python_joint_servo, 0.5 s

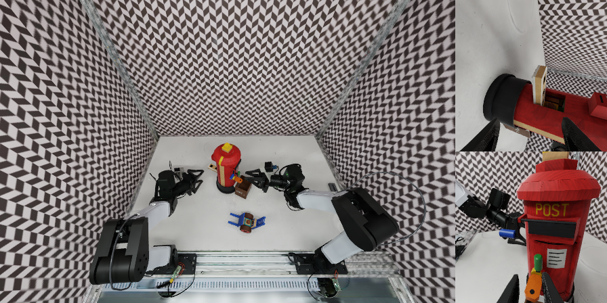R joints 23 97 37 60 -55 -1, 307 -18 191, 20 98 0, 98 -20 1, 25. L joints 2 80 26 27 44 -74, 344 206 117, 67 -67 -33, 28 -18 94, 65. Camera -44 66 797, 63 1 -78, 0 -100 -1
right.servo_j([0.409, 1.690, 0.638, 1.052, -0.952, -0.020])
right.gripper.move(0.025)
left.servo_j([0.040, 1.393, 0.451, 0.476, 0.766, -1.289])
left.gripper.move(0.065)

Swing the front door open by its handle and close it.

right.servo_j([0.408, 1.715, 0.662, 1.048, -0.925, -0.007])
left.servo_j([0.028, 1.530, 0.509, 0.653, 0.789, -1.293])
left.gripper.move(0.066)
